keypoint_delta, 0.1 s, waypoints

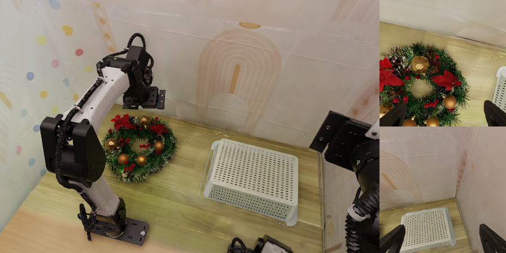R 287 311 221, 40 46 79, 89 1 -46, 94. L -142 597 539, 14 94 32, 99 -12 -10, 93. Camera 801, 0 80 60, 100 0 0

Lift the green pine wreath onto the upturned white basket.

R500500499499500501499499501 L458509508494515439493506482
